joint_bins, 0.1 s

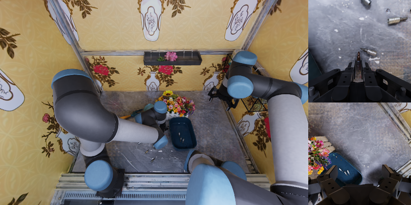R joints -205 -116 116 -89 -91 17, 329 -310 317, -1 -1 -100, -67 -74 1, 85. L joints -240 -77 133 -145 -90 137, 326 15 25, 0 0 -100, 29 96 0, 10. Camera -120 36 880, 64 2 -77, 1 -100 -2

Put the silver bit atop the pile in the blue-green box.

128 128 128 128 128 128 255 128 126 127 132 128 128 0
